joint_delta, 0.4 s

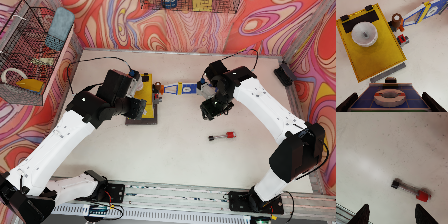R joints 30 101 92 -75 -6 -5, 294 -117 153, 4 14 -99, 57 -81 -9, 54. L joints -28 68 71 -56 -5 -7, 280 171 233, 56 -20 -80, -34 -94 -1, 78. Camera -87 24 853, 48 3 -88, 6 -100 0

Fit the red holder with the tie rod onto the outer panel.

R523501432520596316501 L497491498476502493458
